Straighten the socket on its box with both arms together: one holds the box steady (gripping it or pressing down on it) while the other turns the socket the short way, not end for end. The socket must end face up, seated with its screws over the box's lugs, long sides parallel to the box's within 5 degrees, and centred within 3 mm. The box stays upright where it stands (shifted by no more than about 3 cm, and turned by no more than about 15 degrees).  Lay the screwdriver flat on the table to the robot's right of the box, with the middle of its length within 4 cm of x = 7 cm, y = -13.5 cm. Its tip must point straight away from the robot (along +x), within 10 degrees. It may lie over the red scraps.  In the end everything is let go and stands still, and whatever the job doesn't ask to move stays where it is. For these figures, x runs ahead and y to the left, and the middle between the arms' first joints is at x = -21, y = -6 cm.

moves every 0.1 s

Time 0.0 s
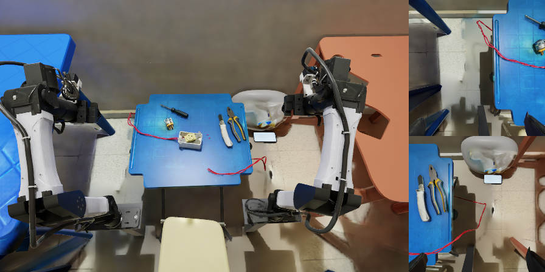C560 R580651364500587550600500501092 L403654359499589546600500502092

R488506506501496500500
R476513512501492501500
R467517516502490501500
R474510511502493501500
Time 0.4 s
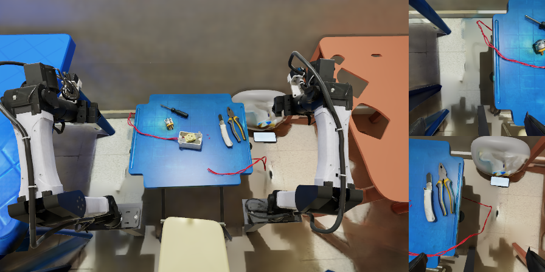C560 R572656368494587549599501511092 L403654359499589546600500502092

R474509511503493501500
R472510514504492500500
R467514515503491500500
R475510510502494500500
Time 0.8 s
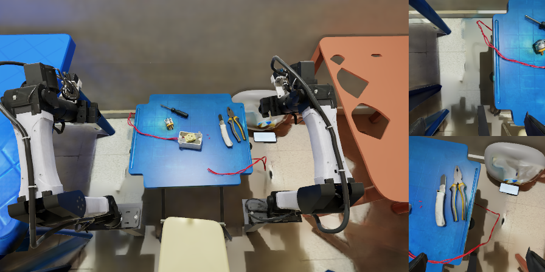C560 R561660372487585551598501522092 L403654359499589546600500502092

R476511512502494500500
R473514516502492501500
R467519518502490501500
R475516513501493501500
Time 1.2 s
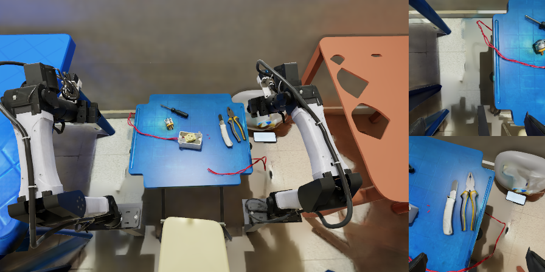C560 R552665377482584551595501532092 L403654359499589546600500502092

R474515512501492500500
R471514515502491501500
R465517517502489501500
R474515512500492500500
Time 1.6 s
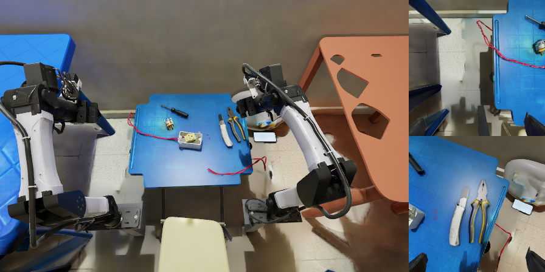C560 R542671382477583551592501540092 L403654359499589546600500502092

R473515511501491501494
R469514515502490501494
R463518516502487501500
R470515511501489501500
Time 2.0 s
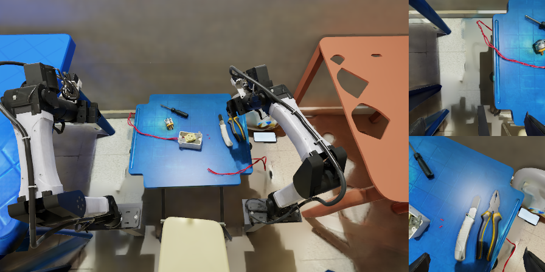C560 R533676387472582550588501548086 L403654359499589546600500502092

R471514511501489501495
R468514513502488501495
R462517516502486501500
R469512512502488501500
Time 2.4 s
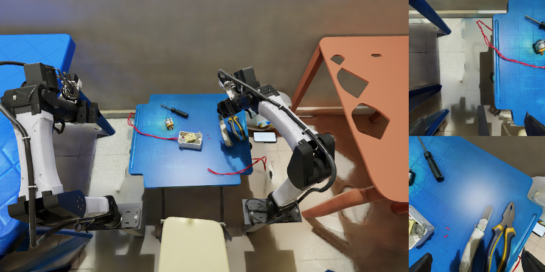C560 R523683390467582546582501557082 L403654359499589546600500502092

R468508514503488501492
R465505518505487502492
R459507521505486503500
R467502517505488503500
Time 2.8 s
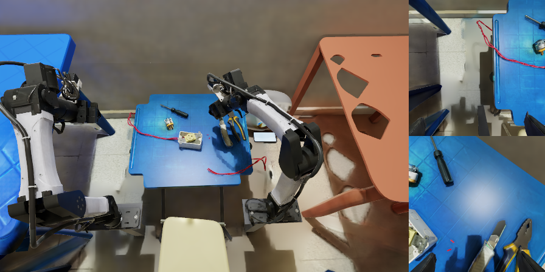C560 R514691394462582542576501565075 L403654359499589546600500502092

R466499518505488503491
R463498520506487503491
R457502523507485504500
R465501517505488503500
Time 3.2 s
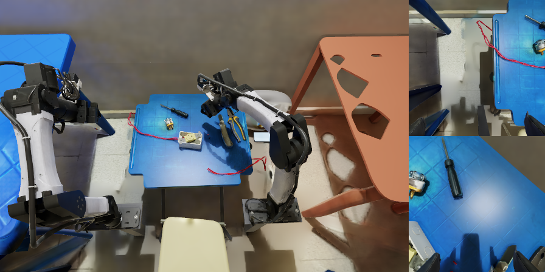C560 R504695399457581539568501573067 L403654359499589546600500502092

R466502517505488503491
R462500520506487503491
R458502522506485504500
R464502517505487503500
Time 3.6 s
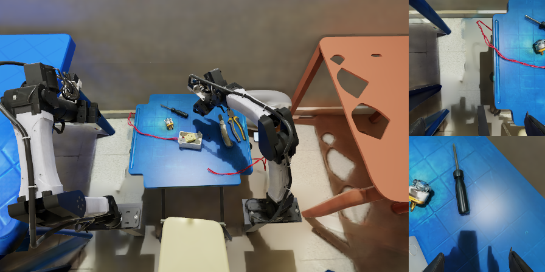C560 R495701404452580535560500580058 L403654359499589546600500502092

R469500515506488503491
R471495515506490504491
R472494514506490504500
R475495512505491504500
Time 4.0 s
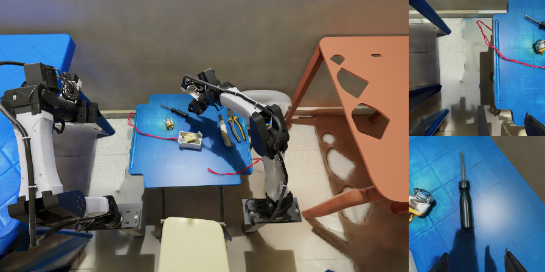C560 R488704407449579533554500584050 L403654359499589546600500502092

R478495510505492503500
R480494510504493503500
R481493509504494503500
R482493508504494503500
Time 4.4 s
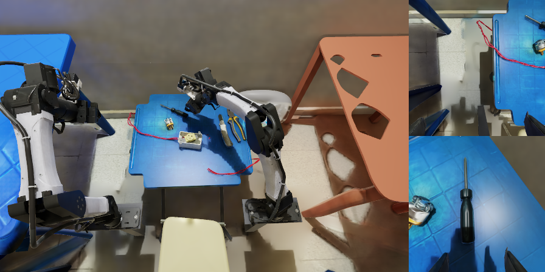C560 R484705409447579532550499586050 L403654359499589546600500502092

R484494506503494503500
R484494506503494503500
R486494506503495503500
R488493504503495502500
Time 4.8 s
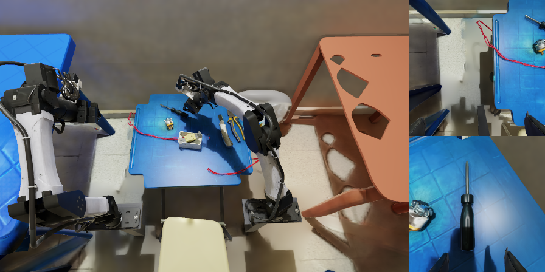C560 R482706410446578531548499588050 L403654359499589546600500502092

R489492503503496502500
R490491503503496502500
R490491503503497502500
R491491503502497502500
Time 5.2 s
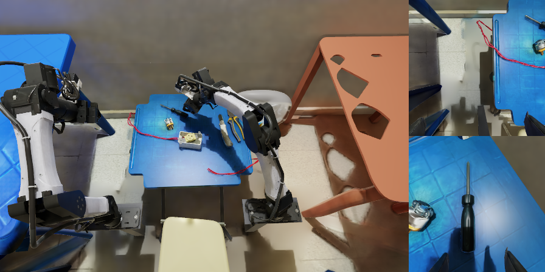C560 R482706410446578531547498588050 L403654359499589546600500502092

R491491503502497502500
R493493502502497502500
R496497501
R498499500
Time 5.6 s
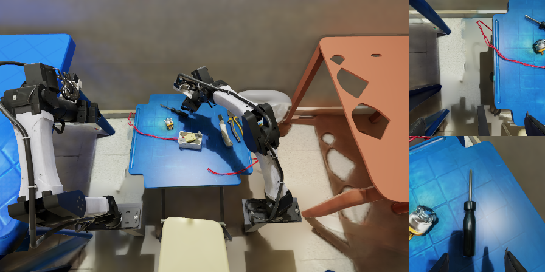C560 R480704410444577531545498589050 L403654359499589546600500502092

hold
hold
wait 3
R488501505501501501500
R476503509503501502500
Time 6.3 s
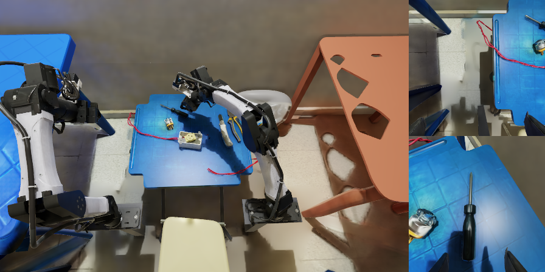C560 R477704411442575531544497590050 L403654359499589546600500502092

R468506511503501502500
R468509511502502501500
R483514509500503500500
R497518507498504498500
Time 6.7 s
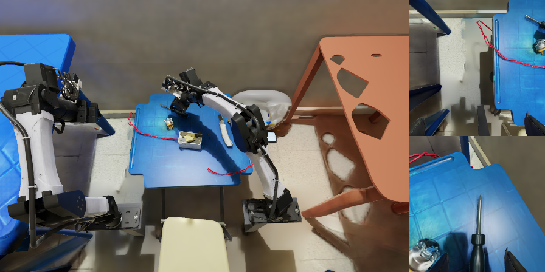C560 R467707413440573531541496591050 L403654359499589546600500502092

R505524504496505497500
R506529504495505496500
R508534503494504496500
R508536502494504495500
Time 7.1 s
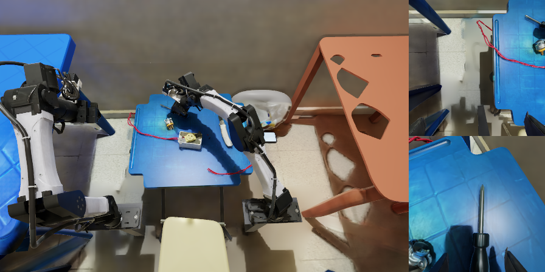C560 R467716412442577528542498591050 L403654359499589546600500502092

R508529501495504496500
R508521501496504497500
R507512502498504497500
R507509502498504498500
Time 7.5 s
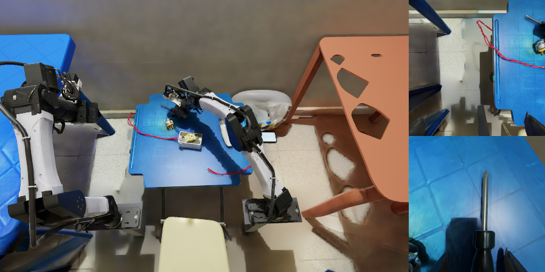C560 R467722412444579526542500591050 L403654359499589546600500502092

R507508503499504498500
R507507503499504498500
R507506503499504498500
R507506502499504498500
R507506502499503498500
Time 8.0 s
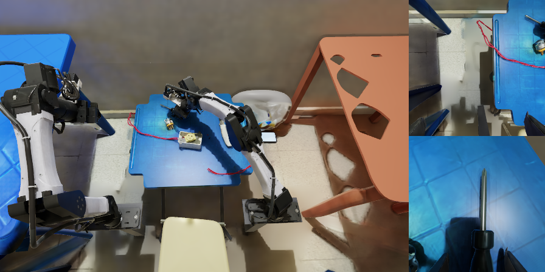C560 R467722412445579526543500590050 L403654359499589546600500502092

R506506502498503498500
R505506500498502499460
R503505499499501499460
R502502499499500499481
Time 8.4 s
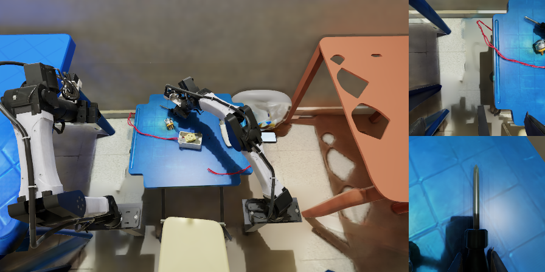C560 R468723412446580527544500590024 L403654359499589546600500502092

R501502498499500500486
R501501499499500500486
R501502499499500500486
R500489500502500501490
R499476502504500502490
R499459503506500504490
R498442504509500506490
R498443504509500506490
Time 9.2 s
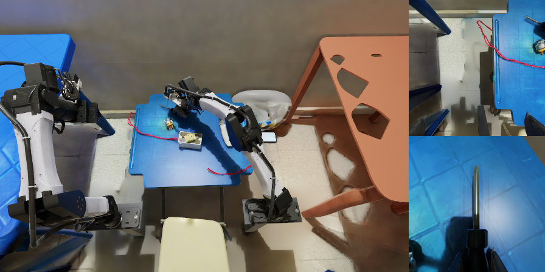C560 R468721412445579528545500590024 L403654359499589546600500502092

R497447504508500505490
R498459503506500504490
R498468503505500503490
R498469504506500504490
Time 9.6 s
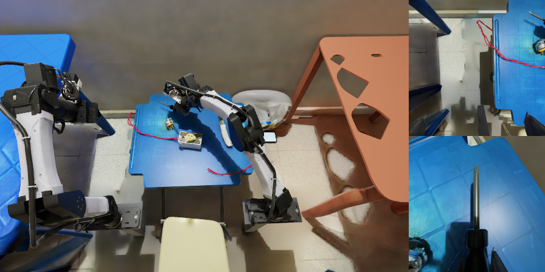C560 R468717413444578529545499589024 L403654359499589546600500502092

R498469504506500504490
R498470503505500503490
R498478502504500503490
R499490502
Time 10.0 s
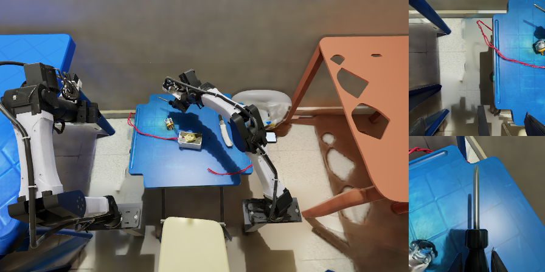C560 R467708414442574533545496589024 L403654359499589546600500502092

hold
R501504499
R500504499
R500504499
R500504499
R500503499
R500503499
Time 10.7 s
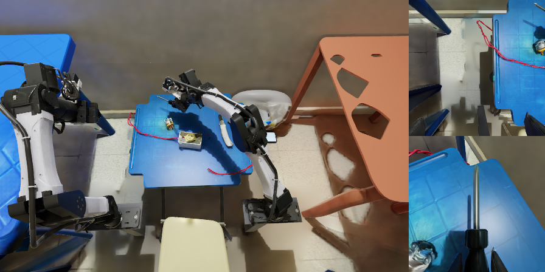C560 R467708414442574533545496589024 L403654359499589546600500502092

hold
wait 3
R509498488499503500490
R517495476499507500490
R524489468499510499490
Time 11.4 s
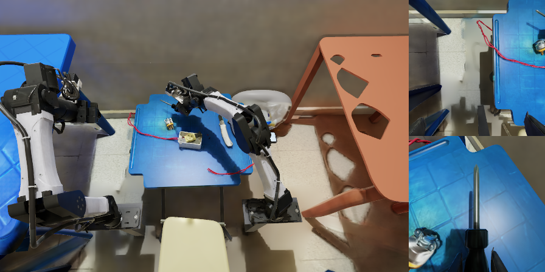C560 R472711408443575533548497588024 L403654359499589546600500502092

R516482481501509500490
R515482480501510500490
R517490474500512500490
R522496467498514499490
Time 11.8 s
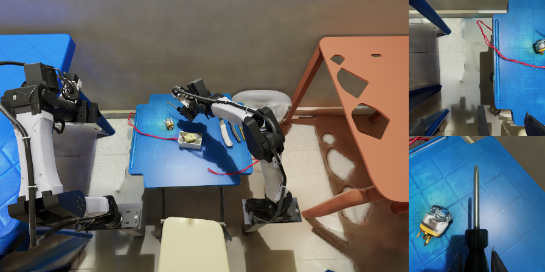C560 R479707400447575539557498582024 L403654359499589546600500502092

R523494467499518499490
R525494469499521500490
R521495476500519500490
R522497477499520499490
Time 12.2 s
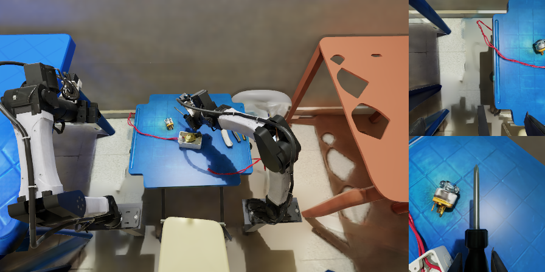C560 R486705389454576546570499572024 L403654359499589546600500502092

R524499474499521499490
R521499478499518499490
R522497478500520500490
R525498476500522499490
